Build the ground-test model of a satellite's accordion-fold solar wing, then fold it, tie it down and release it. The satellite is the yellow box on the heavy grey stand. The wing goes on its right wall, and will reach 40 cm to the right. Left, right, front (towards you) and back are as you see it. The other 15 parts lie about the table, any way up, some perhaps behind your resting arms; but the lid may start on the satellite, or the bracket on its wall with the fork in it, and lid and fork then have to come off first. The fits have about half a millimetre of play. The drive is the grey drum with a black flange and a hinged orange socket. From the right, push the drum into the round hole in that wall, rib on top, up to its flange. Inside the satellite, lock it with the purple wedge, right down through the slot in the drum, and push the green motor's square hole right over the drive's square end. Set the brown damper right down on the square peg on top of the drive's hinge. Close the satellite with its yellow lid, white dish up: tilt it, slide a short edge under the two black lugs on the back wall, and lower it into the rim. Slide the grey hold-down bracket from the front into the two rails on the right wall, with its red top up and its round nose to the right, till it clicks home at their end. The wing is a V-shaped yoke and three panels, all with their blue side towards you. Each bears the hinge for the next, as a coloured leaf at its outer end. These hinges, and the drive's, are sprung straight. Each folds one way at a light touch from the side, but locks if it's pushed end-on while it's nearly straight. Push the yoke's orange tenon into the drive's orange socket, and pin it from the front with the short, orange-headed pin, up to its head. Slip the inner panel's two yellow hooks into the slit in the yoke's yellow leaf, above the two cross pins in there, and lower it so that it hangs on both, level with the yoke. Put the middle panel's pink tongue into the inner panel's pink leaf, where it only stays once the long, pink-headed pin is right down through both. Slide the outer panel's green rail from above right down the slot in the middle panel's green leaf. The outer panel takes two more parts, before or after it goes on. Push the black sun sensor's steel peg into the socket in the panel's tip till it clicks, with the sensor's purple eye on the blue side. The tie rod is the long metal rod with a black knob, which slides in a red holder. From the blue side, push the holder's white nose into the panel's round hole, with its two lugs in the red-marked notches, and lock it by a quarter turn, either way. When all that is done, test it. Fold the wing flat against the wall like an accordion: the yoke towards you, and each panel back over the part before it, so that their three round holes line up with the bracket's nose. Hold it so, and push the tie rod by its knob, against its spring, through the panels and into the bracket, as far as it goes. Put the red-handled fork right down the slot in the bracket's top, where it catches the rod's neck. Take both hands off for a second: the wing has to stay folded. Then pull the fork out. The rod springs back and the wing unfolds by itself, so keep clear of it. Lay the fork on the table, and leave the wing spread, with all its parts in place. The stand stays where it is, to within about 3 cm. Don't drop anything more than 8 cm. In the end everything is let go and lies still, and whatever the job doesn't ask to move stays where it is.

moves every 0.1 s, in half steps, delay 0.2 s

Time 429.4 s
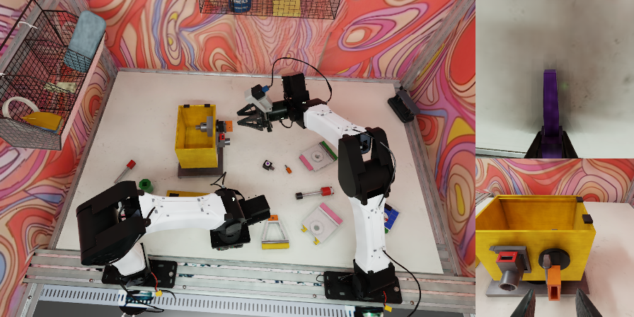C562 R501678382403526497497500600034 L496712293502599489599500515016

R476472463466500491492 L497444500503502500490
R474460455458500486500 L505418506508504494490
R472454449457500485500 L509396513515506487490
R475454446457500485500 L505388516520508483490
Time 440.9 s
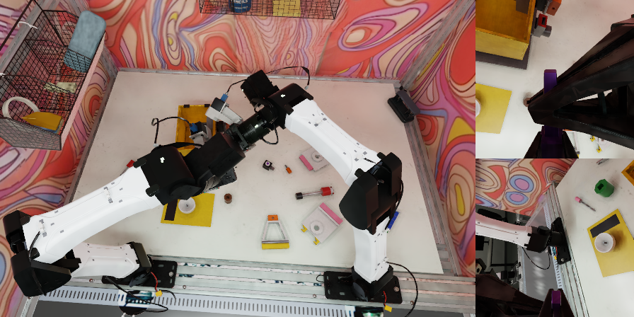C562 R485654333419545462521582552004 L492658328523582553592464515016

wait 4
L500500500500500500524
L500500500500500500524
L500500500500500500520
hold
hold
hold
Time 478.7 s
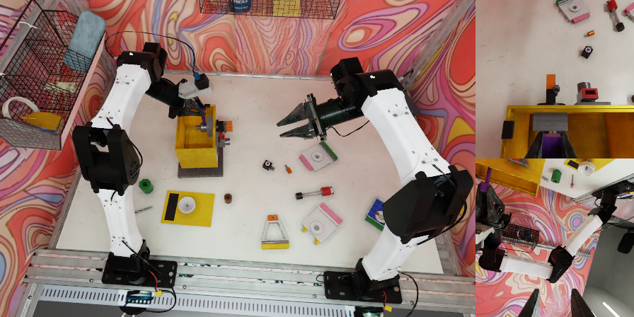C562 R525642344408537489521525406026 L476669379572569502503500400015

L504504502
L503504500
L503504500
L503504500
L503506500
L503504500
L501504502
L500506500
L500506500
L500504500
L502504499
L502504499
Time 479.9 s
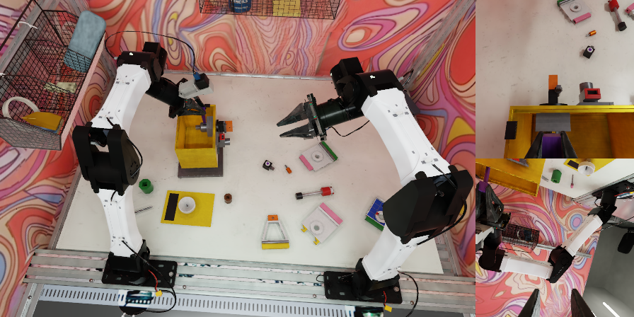C562 R525642344408537489521525406026 L476669379572569503502502400015

L502504499
L500504500
L500504500
L500504500
L500504500
L500504500
L500504500
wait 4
L500502500
L503502500
L503506500
L501508502
L501510502498500501490
L501510502
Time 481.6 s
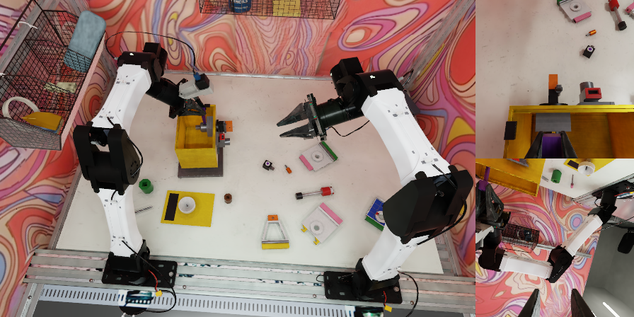C562 R525642344408537489521525406026 L476670380572569503502501400015

L501510502
L501510502
L501508502
L501508502
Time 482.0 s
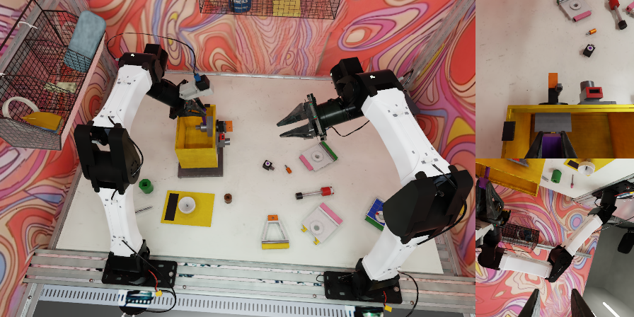C562 R525642344408537489521525406026 L476671380572569502502500400015

L501506502
L501504502
hold
hold
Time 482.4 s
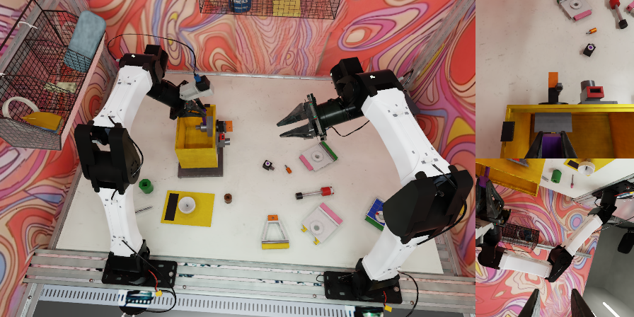C562 R525642344408537489521525406026 L476671380572569502502500400015

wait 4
L500504500
L500506500
L499510498500498503490
L499510498
L497512500
L497508500
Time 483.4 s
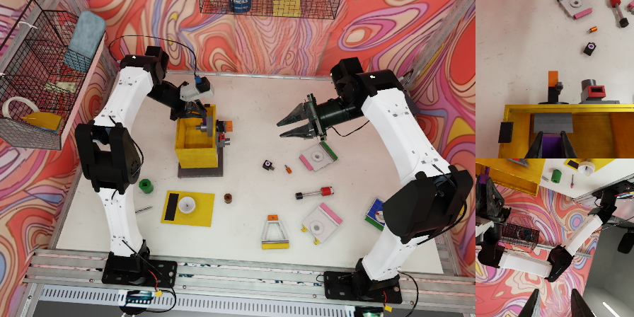C562 R525642344408537489521525406026 L476673380572570502502500400015

L499508498
L499510498
L499512498
L497512500
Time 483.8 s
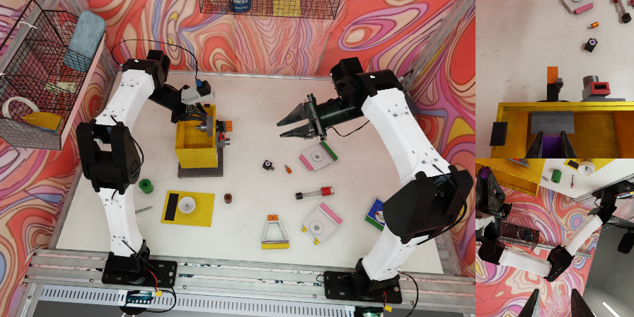C562 R525642344408537489521525406026 L476677380571570501502500400015

L497514500500498503490
L496512498
L496512498
L496516498
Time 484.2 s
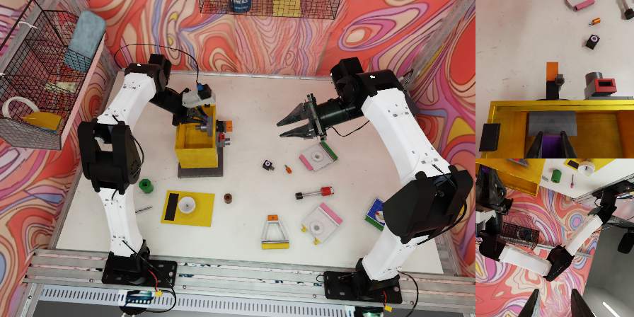C562 R525642344408537489521525406026 L476680380571570501502500400015

L496518498
L496516498
L496514498
L496514498
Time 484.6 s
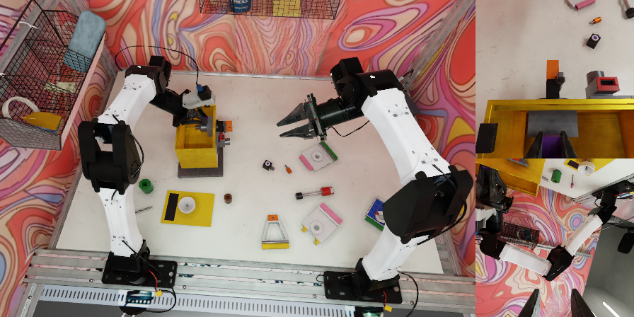C562 R525642344408537489521525406026 L476681380572570502502500400015

L496514498
L496514498
L499508498500498503490
L500500500503498500490
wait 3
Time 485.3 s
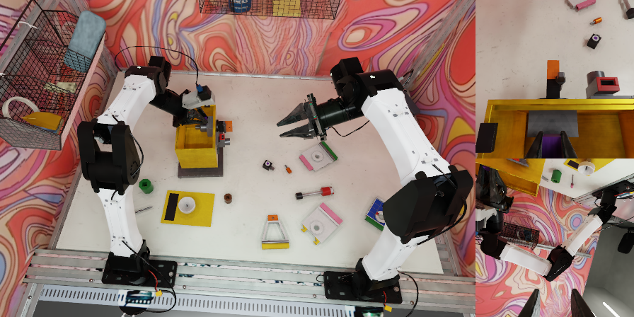C562 R525642344408537489521525406026 L476681380572569502503500400015

hold
hold
hold
hold
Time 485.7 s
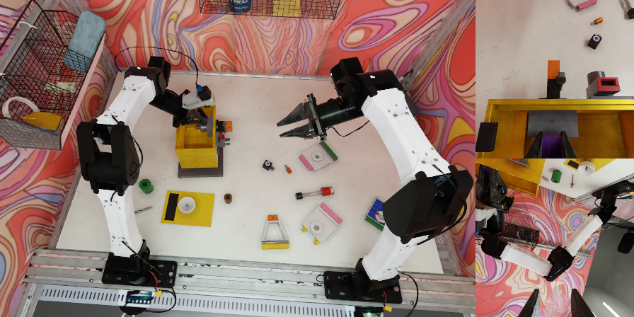C562 R525642344408537489521525406026 L476681380572569503503501400015

hold
L500500500500500500516
L500500500500500500516
L500500500500500500514
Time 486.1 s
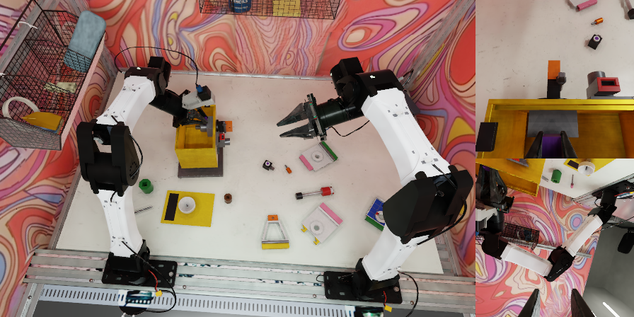C562 R525642344408537489521525406026 L476681380572569503503501400016

L500496497
L500496497
L500496497
L500496497
L500496497
L500496497
L500496497
L500496497
L502496499
L500496500
L500496500
L500496500
L487486499
L473476497
L455458496498498501500
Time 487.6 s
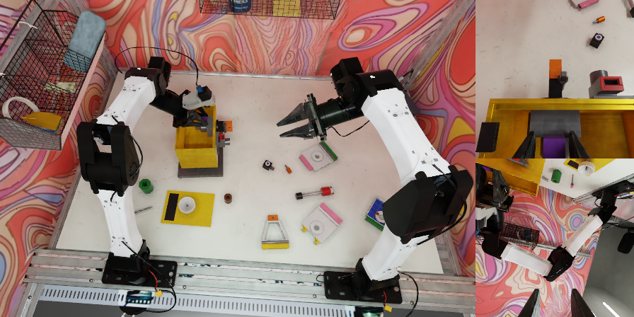C562 R525642344408537489521525406026 L476681380572570504503502400030

L440448497498496501500
L431450481487486509500
L432460461479478518500
L436466440472472526500
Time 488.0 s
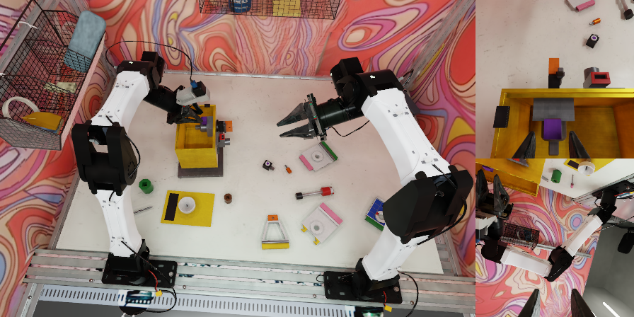C562 R525642344408537489521525406026 L472675380571570504504501400030

L436454433470468530500
L431456427471464531500
L425470426469460533500
L426490423471460534500
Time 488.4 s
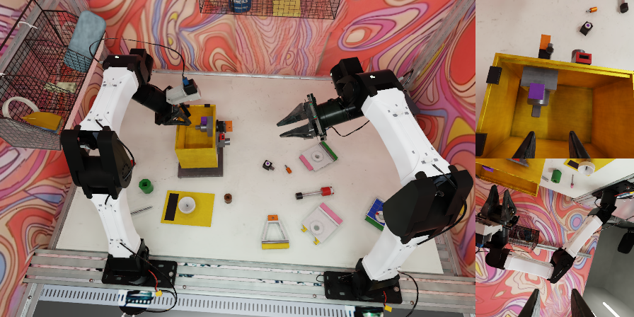C562 R525642344408537489521525406026 L464671373562578502515490402030

L426504420469458535500
L426510420472458536500
L424510424474458536500
L424510424477456537500
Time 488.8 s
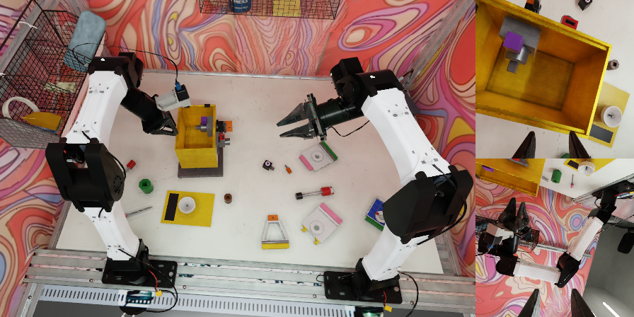C562 R525642344408537489521525406026 L455670362549587499534479408030

L424510424477456537500
L426510420478456538500
L426510420481456539500
L444506442487468529500
